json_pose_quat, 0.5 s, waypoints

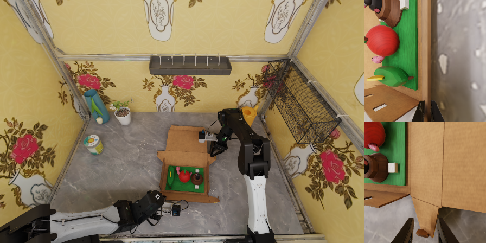R 404 -191 63, -29 39 -87, 94 -6 -33, 27. L 184 51 45, 53 -42 -74, -79 8 -61, 5. Camera -68 -16 845, 66 -2 -75, -2 -100 1
{"right": {"position": [0.404, -0.191, 0.063], "rotation": [0.250, -0.728, -0.638, -0.023], "gripper": 0.027}, "left": {"position": [0.184, 0.051, 0.045], "rotation": [0.085, -0.579, 0.730, -0.353], "gripper": 0.005}}

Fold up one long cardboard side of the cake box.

{"right": {"rotation": [0.248, -0.729, -0.637, -0.024], "gripper": 0.028}, "left": {"position": [0.189, 0.051, 0.054], "rotation": [-0.035, -0.621, 0.747, -0.234], "gripper": 0.000}}
